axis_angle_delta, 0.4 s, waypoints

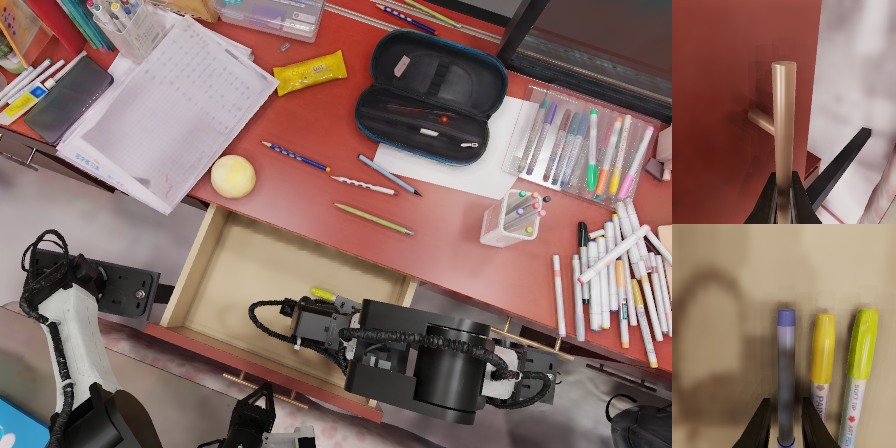R 11 -77 34, 3 18 -98, 99 -16 0, 22. L -124 21 68, 70 -10 -71, -70 11 -71, 9. Camera 28 -74 1027, 17 3 -99, 20 -98 0

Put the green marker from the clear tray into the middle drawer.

right position: 1.1 -0.4 14.3; rotation: 0.73 -0.37 0.58 0.3; gripper: 2.1
left position: 0.0 0.0 0.0; gripper: 0.0
